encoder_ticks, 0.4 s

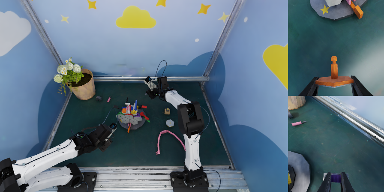R joints 16 123 94 -13 -23 -20, 540 -88 136, 56 56 -61, 71 -70 1, 13. L joints -48 61 37 -42 -19 -3, 197 169 103, 50 -7 -86, -58 -77 -28, 53. Camera -122 -54 889, 63 0 -77, 0 -100 0
2225,3451,3120,1904,1784,1824,13,1505,2743,2466,1568,1834,2014,53

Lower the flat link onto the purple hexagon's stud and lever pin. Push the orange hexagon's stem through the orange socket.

2255,3259,3017,1753,1688,1728,0,1882,2627,2444,1739,2294,2297,12
